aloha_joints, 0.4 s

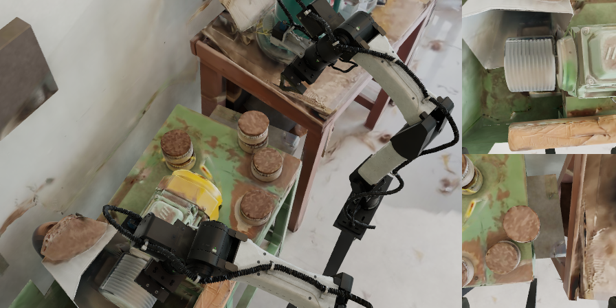R joints -14 76 99 -84 -6 -10, 273 -274 319, 48 -1 -87, -3 -100 0, 94. L joints 14 76 98 -84 6 12, 273 273 316, 49 0 -87, 1 -100 0, 94. Camera -35 513 1334, 27 -44 -86, -85 -52 0
[0.240, 1.327, 1.714, -1.460, 0.113, 0.202, 1.00, -0.238, 1.333, 1.732, -1.470, -0.099, -0.177, 1.00]

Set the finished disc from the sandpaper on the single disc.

[0.240, 1.327, 1.714, -1.460, 0.113, 0.202, 1.00, -0.150, 1.239, 1.552, -1.388, -0.085, -0.150, 1.00]
